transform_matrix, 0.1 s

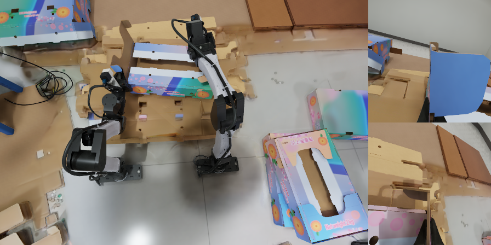R 525 -212 282, 75 -42 -52, -12 -85 51, 3. L 406 180 249, 98 -10 15, -13 -96 26, 3. Camera -151 -29 1017, 36 -6 -93, -8 -100 3
right matrix: 0.652 -0.118 0.749 0.525 0.323 -0.850 -0.416 -0.212 0.685 0.513 -0.516 0.282; gripper: 0.003
left matrix: -0.118 -0.133 0.984 0.406 0.279 -0.955 -0.096 0.180 0.953 0.263 0.150 0.249; gripper: 0.003

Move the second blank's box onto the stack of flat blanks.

right matrix: 0.656 -0.114 0.746 0.526 0.314 -0.857 -0.408 -0.215 0.686 0.502 -0.526 0.276; gripper: 0.000
left matrix: -0.111 -0.130 0.985 0.406 0.272 -0.957 -0.096 0.179 0.956 0.258 0.142 0.245; gripper: 0.000
